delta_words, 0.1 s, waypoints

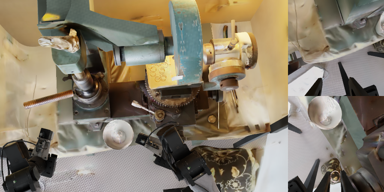R 53 1190 153, -31 89 33, 40 -20 90, 18. L -319 1206 120, 10 91 39, 97 0 -25, 45. Camera 1367, 0 97 26, 100 0 0

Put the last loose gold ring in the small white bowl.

R left 83 up 26 away 42 tipaway 8 ccw 9 tipleft 1 close 4 L right 1 cw 1 close 1
